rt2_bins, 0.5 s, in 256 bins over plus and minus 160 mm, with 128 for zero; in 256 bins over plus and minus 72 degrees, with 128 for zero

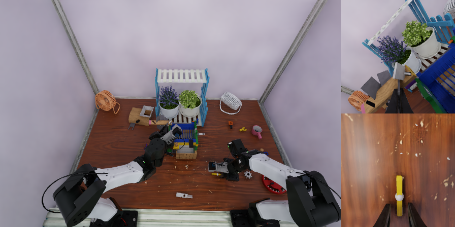R 194 -199 16, 6 33 -94, 100 -6 4, 25. L 348 82 213, 97 -20 -11, -22 -70 -68, 3. Camera -115 58 882, 64 0 -77, 0 -100 0

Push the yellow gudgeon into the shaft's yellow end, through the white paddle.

0 127 129 128 129 128 129 255 128 128 128 128 128 128 255
